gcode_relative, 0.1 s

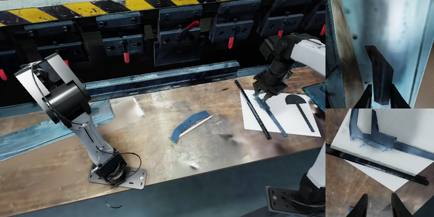R 355 -194 100, -1 0 -100, -75 -67 1, 36. L 195 570 44, 4 3 -100, -87 -49 -5, 27. Camera -187 123 717, 57 8 -82, 14 -99 0

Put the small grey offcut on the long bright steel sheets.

T1 G91 G1 X0.0 Y0.0 Z0.0 A0.0 B0.0 C0.0 S36.6
T2 G91 G1 X0.0 Y0.0 Z0.0 A0.0 B0.0 C0.0 S0.0
